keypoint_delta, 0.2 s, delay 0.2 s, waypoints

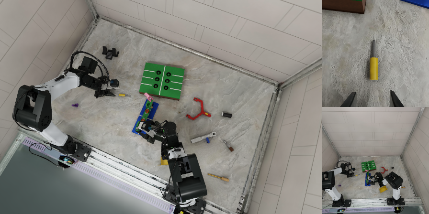R -102 935 149, -89 28 37, -39 0 -92, 46. L -248 963 341, 60 79 -5, -7 -1 -100, 37. Camera 1012, 0 97 26, 100 0 0

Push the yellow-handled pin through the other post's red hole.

R500503499481500456516500540 L525531497503500500503498509
